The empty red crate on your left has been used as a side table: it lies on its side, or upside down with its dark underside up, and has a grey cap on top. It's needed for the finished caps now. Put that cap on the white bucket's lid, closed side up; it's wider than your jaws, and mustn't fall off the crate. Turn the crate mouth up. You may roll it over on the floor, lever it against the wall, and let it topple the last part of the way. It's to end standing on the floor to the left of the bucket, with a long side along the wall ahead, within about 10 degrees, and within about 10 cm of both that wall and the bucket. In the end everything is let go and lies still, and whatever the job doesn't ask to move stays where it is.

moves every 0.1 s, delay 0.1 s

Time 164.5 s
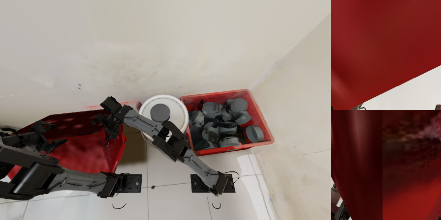C563 R409656295423551462564560451092 L370646293529583547430485570093

R493491497500499503500 L512487542517502493500
R493491497500499503500 L512487542517502493500
R496494507500502502500 L512492542513501493500
R498498517500504500500 L512496542510501493500
R498496519501505501500 L512499543509501493500
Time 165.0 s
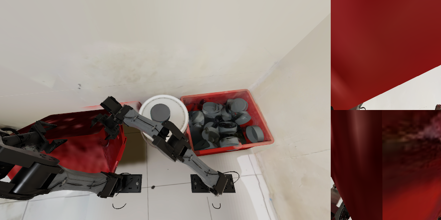C563 R409656295423551462564559451092 L370646293529584546430486570093

R498493519503504502500 L513501543510502492500
R497492516504504502500 L513503544509502493500
R497491517504503502500 L514505546508503494500
R498492518505503502500 L514507546505504495500
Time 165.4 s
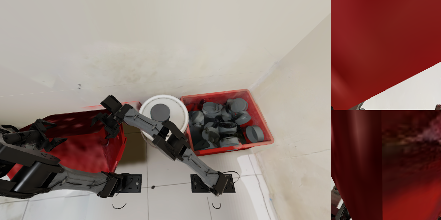C563 R409656297423551462564558450092 L370645295528585544430487570093

R498493518505503502500 L514508547504504496500
R497494514506502501500 L513509547503504497500
R497495508505500501500 L513511546502504497500
R497495502505499501500 L512513544501504498500
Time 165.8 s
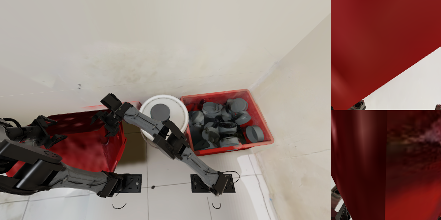C563 R409655299423552464563559449092 L370645297525589538432488572093

R499495497503498501500 L510515544500504498500
R509491498505498501500 L510516542500504498500
R519486499507498501500 L509518541499504499500
R531479499511499502500 L510519539499505499500
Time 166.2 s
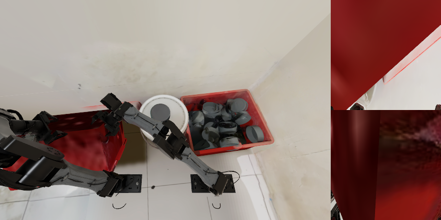C563 R410657299424554464565559451093 L370644301521593531434490574093

R538461500515500505500 L510520538499506500500
R535462498513499505500 L509520538501506499500
R536463500514499505500 L510520539502506499500
R539467502515499505500 L510521539501507499500
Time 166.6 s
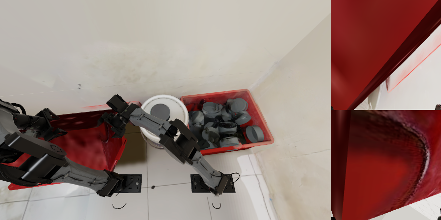C563 R420653296424557468565564458093 L370644302516596523438492578093

R539469503515500504500 L510522538501507498500
R540467500515500505500 L510522539501507499500
R539467499516500505500 L510522541502507499500
R539469499515500505500 L510521541502507499500
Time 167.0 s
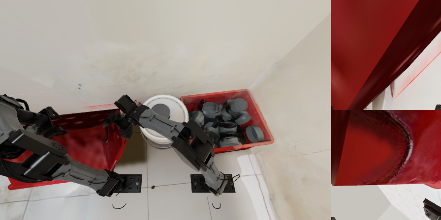C563 R431649295423559474564569466093 L370644303513598515441495581093

R528473503513501504500 L510521541504506497500
R524476503511501504500 L510521541505506497500
R522480502510501503500 L509521542506505497500
R523481501509501503500 L509521543507505497500
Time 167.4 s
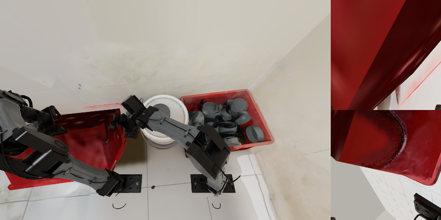C563 R439645293422560479563573473093 L371644303510599509445498583093

R520479503509501504500 L509520543508505496500
R518479503508501504500 L509520543508505496500
R516481503507501503500 L509520543509505496500
R516482503507501503500 L509520543509505496500
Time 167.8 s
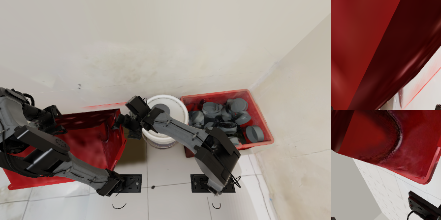C563 R444643292422560482563574477092 L371644303509599505446500584093

R516483503507501503500 L509520544509505496500
R516483502507501503500 L509520544509505496500
R514483503506501503500 L509520544510504496500
R511484503505501503500 L509520544510504495500
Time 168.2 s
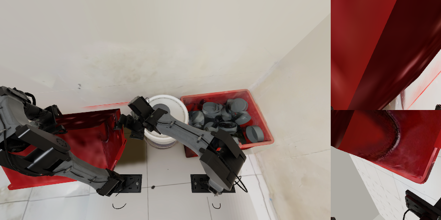C563 R446642292422560483563575479092 L371644303508600503448501585093

R509485504504501503500 L509520544511504495500
R508486504504501503500 L509519544511503495500
R508486503504502503500 L509519544511503495500
R508487503504502502500 L509519544511503495500
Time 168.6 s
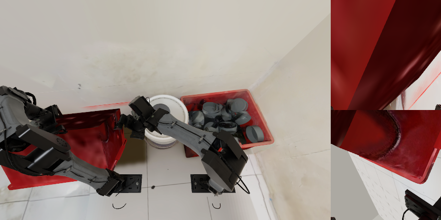C563 R447641292422560484562576480092 L371644303507600503448502585093

R505488503503501502500 L509519544511503495500
R503493502 L509519544511503495500
R502499501 L509519544511503495500
L509519544511503495500
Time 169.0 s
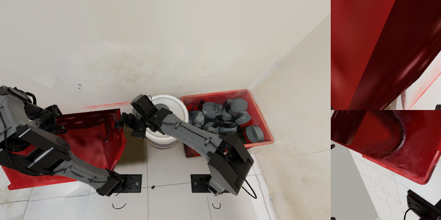C563 R448638293420559487560578482092 L371644303507600502448502585093

L509519544511503495500
L509519544511503495500
L512521546512503493500
L515522548513503491500
L515524550513503490500
L516525552513503490500
L515525553512503490500
L514525555512503491500
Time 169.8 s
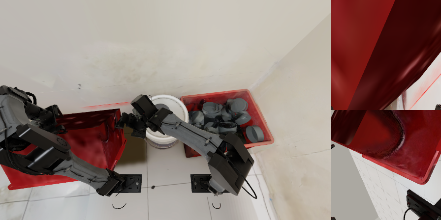C563 R449638293420559487560578482092 L371645304508600502448503585093

L512525554511502492500
L511526551509502492500
L511526548508502493500
L510525545508502495500
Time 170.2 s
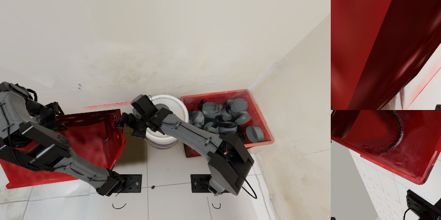C563 R449638293420559487560578482092 L371644308507600502449502586093

L509525542507502496500
L508524539506502497500
L507523538505502498500
L506523535504502499500
